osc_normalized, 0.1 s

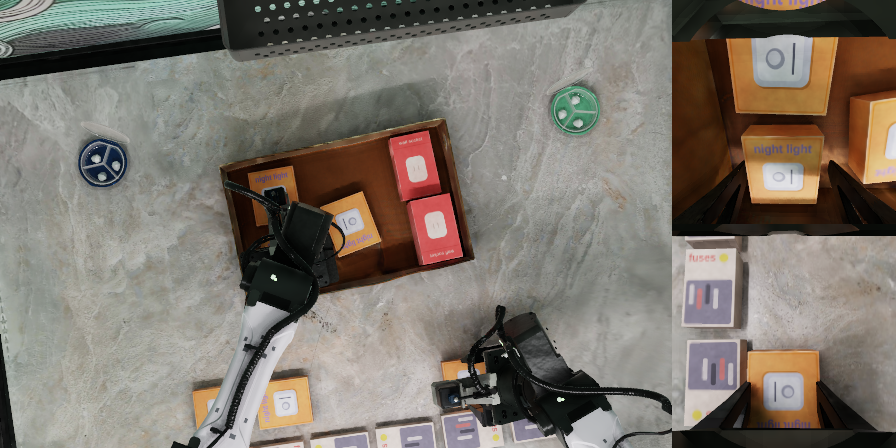R 199 -140 24, -2 48 -88, 100 0 -2, 62. L 415 101 33, 15 1 -99, 7 -100 0, 84. Camera 406 35 1273, 4 -1 -100, -14 -99 0

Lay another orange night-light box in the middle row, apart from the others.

[0.000, 0.000, 0.000, 0.007, 0.006, -0.001, -0.65, 0.001, -0.002, 0.005, 0.000, 0.000, 0.000, -0.82]
